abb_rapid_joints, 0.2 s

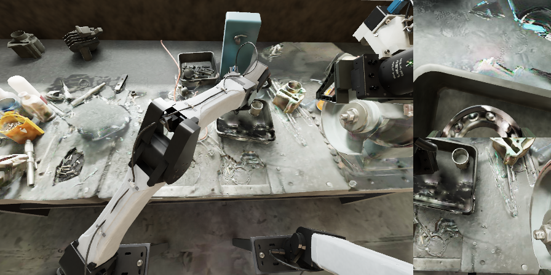R joints -14 78 98 -83 -6 -11, 279 -288 303, 46 1 -89, -1 -100 -1, 92. L joints -43 151 135 -44 -24 -40, 494 -131 40, 61 -1 -80, 4 -100 5, 59. Camera 51 4 538, 50 -5 -86, -5 -100 3
T_ROB_R: MoveAbsJ [-13.6,77.9,97.6,-83.3,-6.5,-11.3], vmax, fine, tool0;
T_ROB_R: g_MoveTo 92.2;
T_ROB_L: MoveAbsJ [-43.0,151.3,135.3,-44.5,-24.0,-40.3], vmax, fine, tool0;
T_ROB_L: g_MoveTo 58.7;

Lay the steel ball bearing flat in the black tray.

T_ROB_L: MoveAbsJ [-43.4,151.8,132.7,-41.9,-26.4,-40.6], vmax, fine, tool0;
T_ROB_L: g_MoveTo 18.4;
